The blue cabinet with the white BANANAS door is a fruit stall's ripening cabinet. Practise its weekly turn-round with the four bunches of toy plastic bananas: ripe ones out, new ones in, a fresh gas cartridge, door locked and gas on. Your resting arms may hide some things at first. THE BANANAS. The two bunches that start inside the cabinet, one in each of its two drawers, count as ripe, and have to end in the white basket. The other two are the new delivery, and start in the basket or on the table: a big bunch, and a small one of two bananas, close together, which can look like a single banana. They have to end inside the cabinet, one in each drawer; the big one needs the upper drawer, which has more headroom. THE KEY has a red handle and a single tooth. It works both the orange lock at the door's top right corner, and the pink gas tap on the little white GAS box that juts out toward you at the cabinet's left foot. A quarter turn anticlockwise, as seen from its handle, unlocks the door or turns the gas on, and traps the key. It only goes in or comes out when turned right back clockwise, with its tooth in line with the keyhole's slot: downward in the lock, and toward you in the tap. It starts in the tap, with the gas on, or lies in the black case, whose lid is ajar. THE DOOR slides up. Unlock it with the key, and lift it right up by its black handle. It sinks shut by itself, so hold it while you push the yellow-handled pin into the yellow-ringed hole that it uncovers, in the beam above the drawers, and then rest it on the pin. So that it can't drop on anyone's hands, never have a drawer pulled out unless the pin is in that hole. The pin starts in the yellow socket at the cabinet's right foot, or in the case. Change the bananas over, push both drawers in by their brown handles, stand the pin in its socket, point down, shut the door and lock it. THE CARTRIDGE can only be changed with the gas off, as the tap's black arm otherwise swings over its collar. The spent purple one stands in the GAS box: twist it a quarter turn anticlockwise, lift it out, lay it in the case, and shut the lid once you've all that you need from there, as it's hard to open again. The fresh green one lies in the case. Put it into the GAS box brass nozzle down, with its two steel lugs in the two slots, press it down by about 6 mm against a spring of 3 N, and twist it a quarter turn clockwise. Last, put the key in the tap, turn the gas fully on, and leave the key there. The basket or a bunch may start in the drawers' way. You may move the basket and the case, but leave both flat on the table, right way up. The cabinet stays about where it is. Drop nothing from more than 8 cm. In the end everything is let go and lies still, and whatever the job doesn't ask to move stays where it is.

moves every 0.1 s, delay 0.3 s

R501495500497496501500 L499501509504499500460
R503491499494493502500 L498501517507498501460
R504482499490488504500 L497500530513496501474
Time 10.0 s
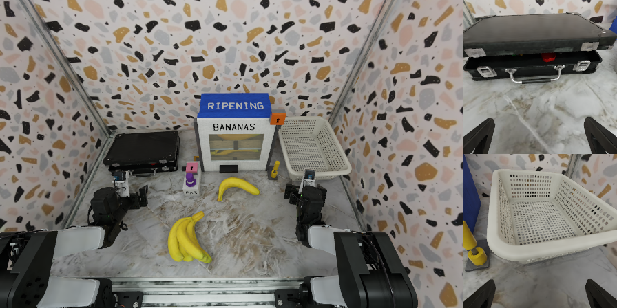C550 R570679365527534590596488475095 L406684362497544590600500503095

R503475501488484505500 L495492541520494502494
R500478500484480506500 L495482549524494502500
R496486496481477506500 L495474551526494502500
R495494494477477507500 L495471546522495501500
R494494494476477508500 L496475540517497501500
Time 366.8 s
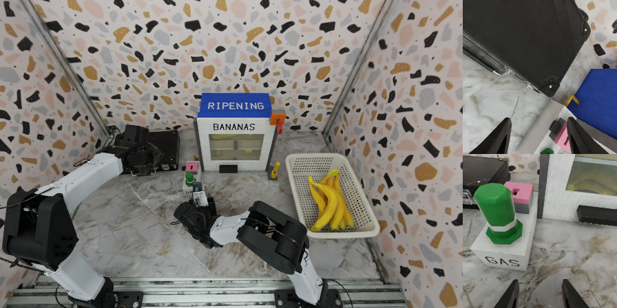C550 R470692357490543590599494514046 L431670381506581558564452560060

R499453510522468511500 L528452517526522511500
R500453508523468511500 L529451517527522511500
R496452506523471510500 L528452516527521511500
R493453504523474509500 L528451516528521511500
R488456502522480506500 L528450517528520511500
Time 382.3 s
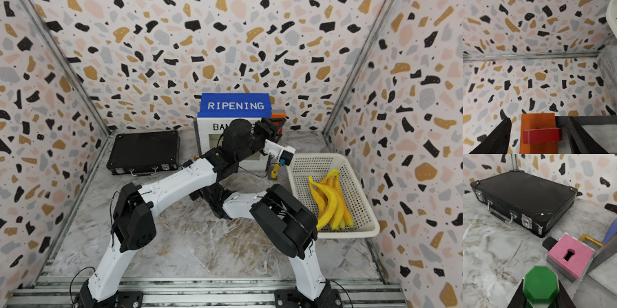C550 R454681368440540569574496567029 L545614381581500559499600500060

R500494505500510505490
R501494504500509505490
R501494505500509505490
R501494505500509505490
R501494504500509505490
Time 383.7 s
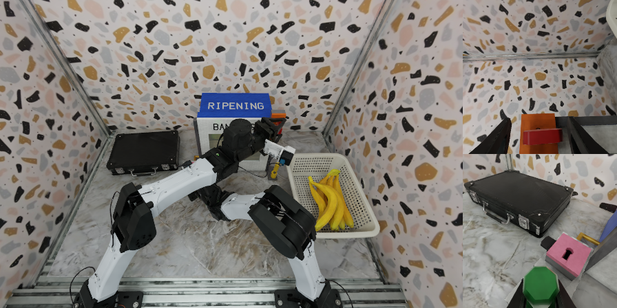C550 R454681368444540572577494563029 L545614381581500559499600500060

R499494501500495505490 L498500499500500500490
R499495501500495505490 L498500499500500500460
R499495501500496504490 L498500499500500500460
R498495499500496504490 L498500499500500500467
R498495499500496504490 L498500499500500500468
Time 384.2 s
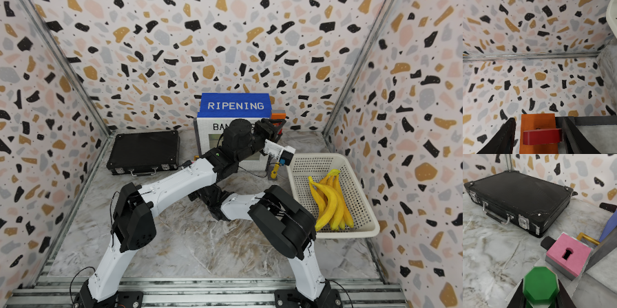C550 R454681368444540572577495563029 L545614381581500559499600500042

R498494499500496504490 L498500499500500500468
R498495499500496504490 L498500499500500500468
R498495499500496504534 L498500499
R498495499500496504534
R498495499500496504529
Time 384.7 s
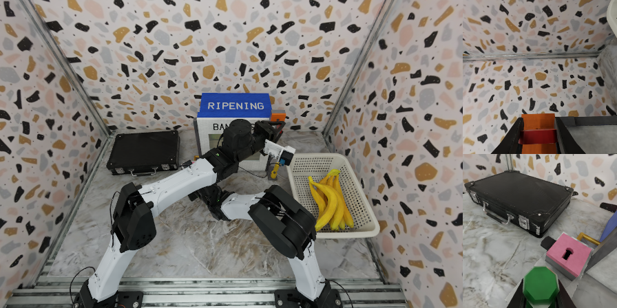C550 R454681368443540572577495563029 L545614381581500559500600501033

R500498499500498502500
R503500500
R504502501
R504503500
R504503500
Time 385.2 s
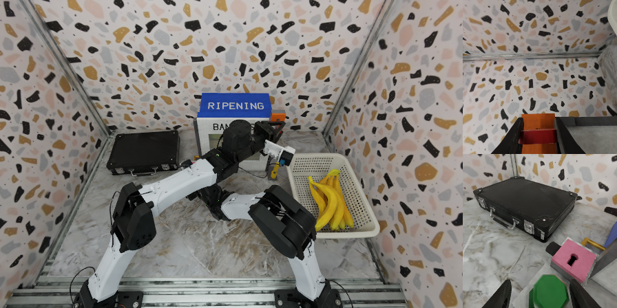C550 R452679368440537571575498566062 L545614381581499559500600501033

R504503500
R505503500
R505503500 L499499501499500500490
R505503500 L499499502499500498490
R505503500 L500498500
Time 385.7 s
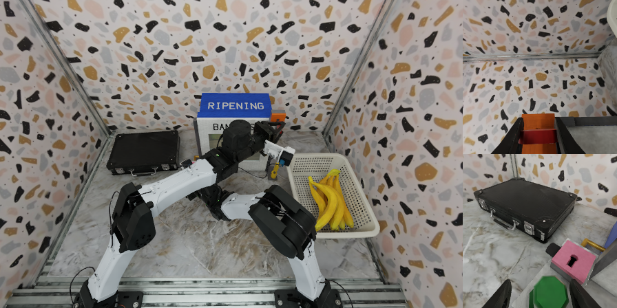C550 R452678368440536571575498566062 L545614380581499559500600501033

R505503500 L500497497500500496490
R504503500 L500497493500500499490
R504503500 L500498492499499503490
R508500493 L500498490499499501490
R513497487 L500498488500499498490
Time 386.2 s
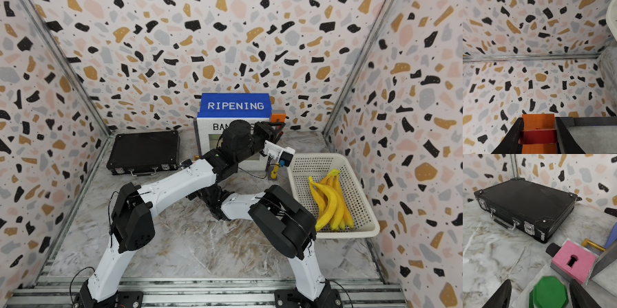C550 R452678368439536571575498566062 L545614379581499558500600501033

R517491482 L500498484501499498490
R517478481 L500497482501498499490
R522473482505500505500 L501491480502498498490
R529479481507500506500 L501479476504499495490
R536493487509501508500 L497472475504500493490
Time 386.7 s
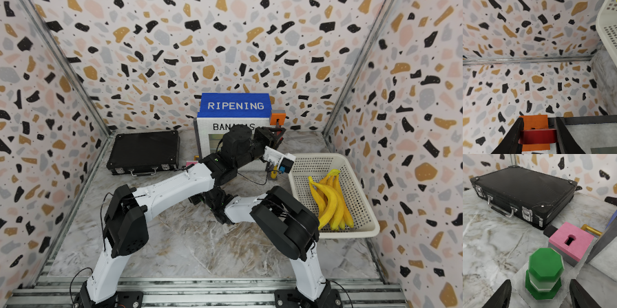C550 R456682364441541570575497566062 L545617374581504558496600497033

R539499495512502510500 L493472476503499492490
R532495501513502511500 L491473481502499491490
R526490502515501511500 L481478493496499490490
R521492501515499511500 L472483503489499490490
R514494500512499508500 L476482506491499490490
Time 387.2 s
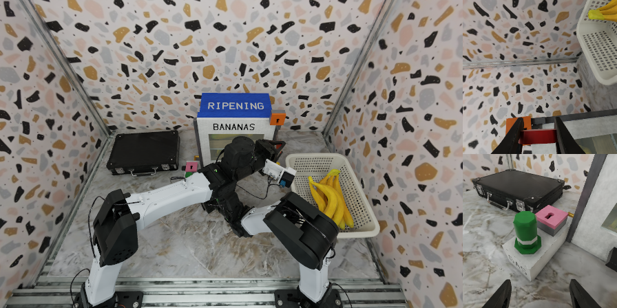C550 R470683358441535573577499564062 L544622365581511558491599493033

R507492500509499505500 L471486510488499491490
R499486500507498504500 L469492509485500492490
R498488500505498502500 L478496504487502493490
R499494499503499500500 L475497505485502493490
R500497499 L473498505483503493490
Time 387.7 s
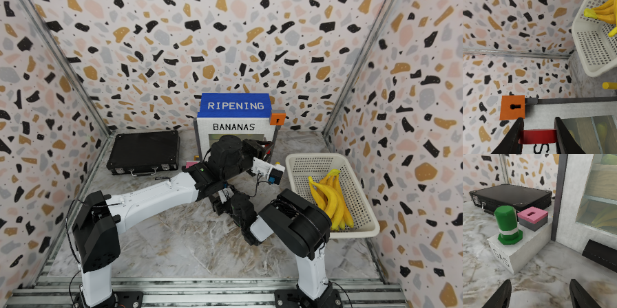C550 R478683359439521577578499562062 L534623366579517559495598478033

R500498499 L479497503486503494490
R500498499 L475496505485503494490
R500498499 L474499505483503494490
L480498502486504494490
L477500503485503494490
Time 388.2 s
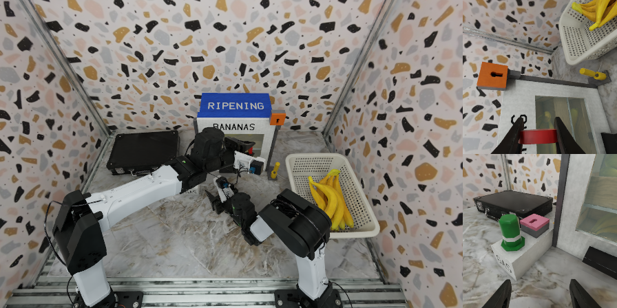C550 R477681359438518577578500563062 L521629370577529556497590457033

L474501503483504494490
L481499502486504495490
L477499504485503495490
L475499504483504494490
L482494502487504494490
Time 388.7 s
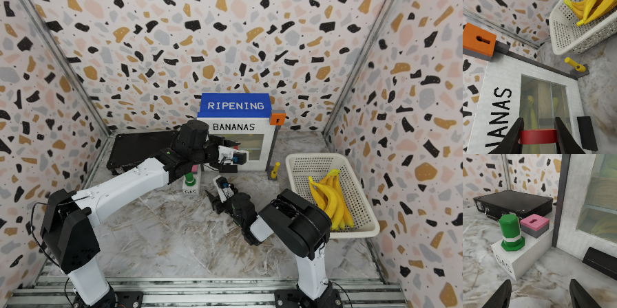C550 R477681359438518577578499563062 L509634373577540549499578438033

L479492504486504493490
L477492506485504493490
R500498500 L484490505489504493490
R500498500 L480497507486504494490
R500498500 L477506508482505495490
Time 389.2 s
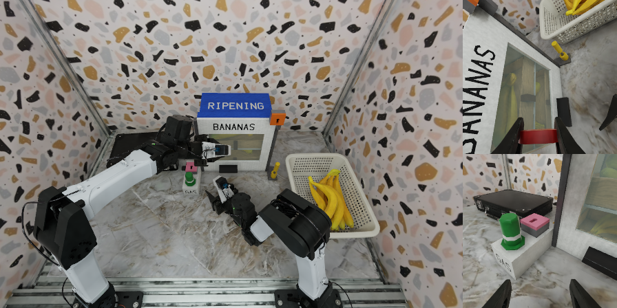C550 R477681359438518577578498563062 L496641375576550540501561421033

R500498500 L484506507485505495490
R500498500 L480512508483505495490
R500498500 L477516507480505496490
R500498500 L485511506485505496490
R500498501 L480512507484505496490
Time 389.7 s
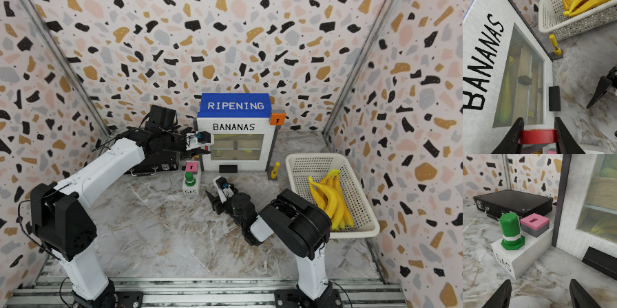C550 R477681359438518577578498563062 L484642378578555532505545411033

L476515505481505495490
L482510506485506495490
L478515505483505495490
L478516503482505495490
L482512503484505495490
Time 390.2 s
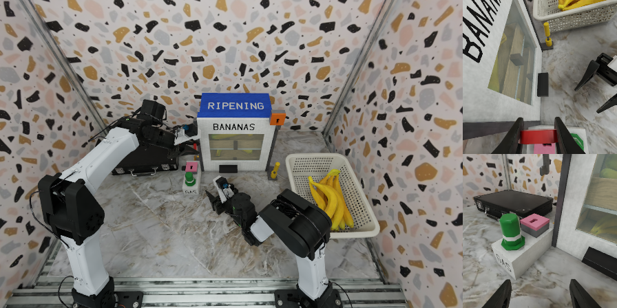C550 R477681359438518577578498563062 L473647381578560520506524403033

L491517502487505495490
L498521501489505495490
L503521503492505494490
L505514505496504494490
L507512505498503494490
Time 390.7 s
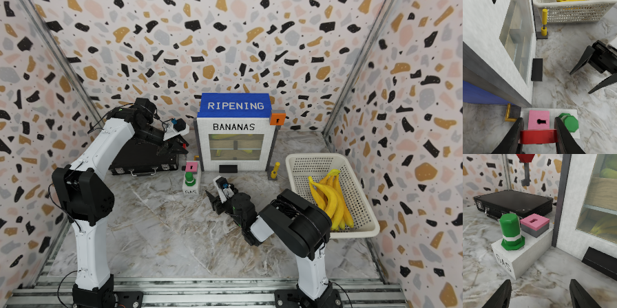C550 R477681359438518577578498563062 L463653383578563508507505400033

L508509506501503494490
L509510507501503494490
L509512508501503494490
L510512509501503494490
L511515509500503494490
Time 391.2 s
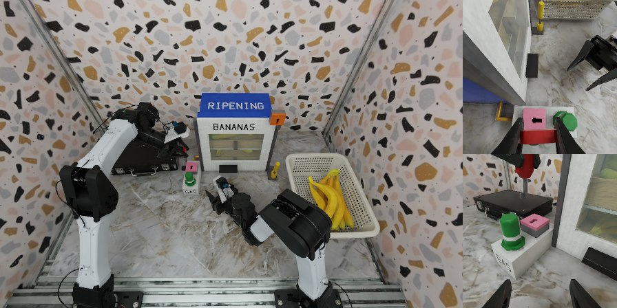C550 R477681359438518577578498563062 L463657383578563504505499400033

L511516508500503494490
L510514507500503495490
L510512506500503495490
L510509506500503495490
L510509506500503495490
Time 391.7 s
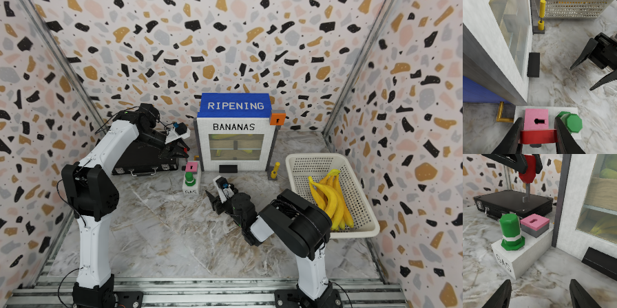C550 R477681359438518577578498563062 L463659384578562504505500400033

L510508506500502495490
L509507506500502494490
L509506505501503494490
L509507505500503495490
L509506504500503495490
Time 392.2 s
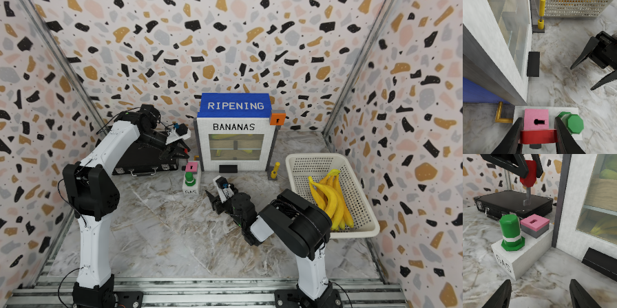C550 R477681359438518577578498563062 L463660384578563504505500400033

L509506504500502495490
L509506504500502495490
L509506504500503495490
L509505504500503495490
L509504505501503495490
L509504505501503495490
L509504505500502495490
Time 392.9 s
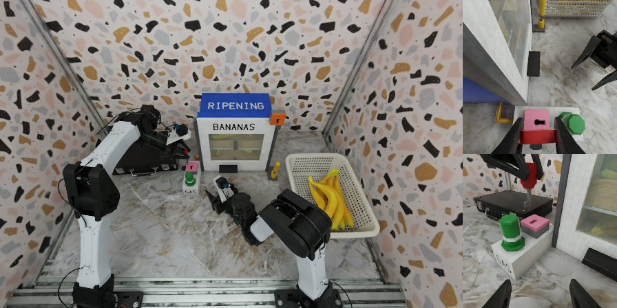C550 R477681359438517577578498563062 L463661384578562504505500400033

L509504505500502495490
L509504505501503495490
L509504505501503495490
L509504505501503495490
L509504505500503495490
L509504505500502495490
L510508505501503493490
L510511504501504491490
L510512504500504491490
L510509505501505491490
L510509506502505490490
L510512506502505490490
L509513506502504490490
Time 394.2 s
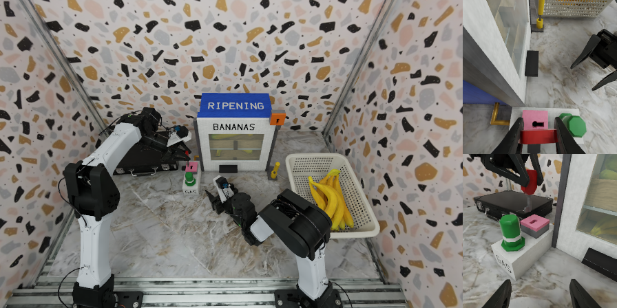C550 R477681359438517577578498563062 L464663384579561502504498400033

L509514506501504491490
L508511506501504492490
L507508507502503493490
L506506506502503493490
L506506506502503493490
